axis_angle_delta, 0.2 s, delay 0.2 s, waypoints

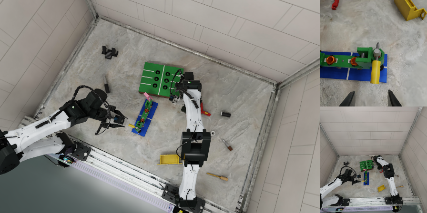R 412 -196 61, -3 -33 -94, -100 4 1, 39. L 211 91 130, 14 -73 -66, -99 -10 -11, 37. Camera 128 -128 1012, 24 10 -97, 40 -92 0

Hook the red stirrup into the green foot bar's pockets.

right position: -2.3 2.9 -0.8; rotation: 0.28 -0.91 0.31 1.3
left position: 0.0 0.0 0.1; rotation: -0.95 -0.29 0.07 0.4; gripper: 3.8
